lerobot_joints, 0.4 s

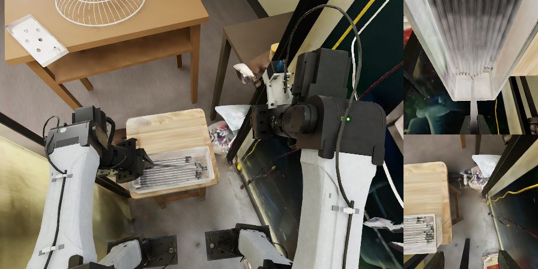R joints -12 76 98 -83 -7 -12, 272 -189 307, 49 2 -87, 2 -100 -1, 50. L joints 10 80 66 -79 32 -83, 229 101 158, 5 -53 -85, 100 7 1, 8. Camera 62 -5 732, 40 -8 -91, -9 -99 4
{"right_j1.pos": -12.4, "right_j2.pos": 75.7, "right_j3.pos": 97.5, "right_j4.pos": -83.4, "right_j5.pos": -7.1, "right_j6.pos": -11.6, "right_grip.pos": 54, "left_j1.pos": 10.2, "left_j2.pos": 80.4, "left_j3.pos": 66.1, "left_j4.pos": -78.8, "left_j5.pos": 31.9, "left_j6.pos": -82.7, "left_grip.pos": 8}

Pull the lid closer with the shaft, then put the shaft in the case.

{"right_j1.pos": -12.4, "right_j2.pos": 75.7, "right_j3.pos": 97.5, "right_j4.pos": -83.4, "right_j5.pos": -7.1, "right_j6.pos": -11.6, "right_grip.pos": 54, "left_j1.pos": 10.6, "left_j2.pos": 82.7, "left_j3.pos": 66.4, "left_j4.pos": -78.9, "left_j5.pos": 34.3, "left_j6.pos": -82.0, "left_grip.pos": 0}
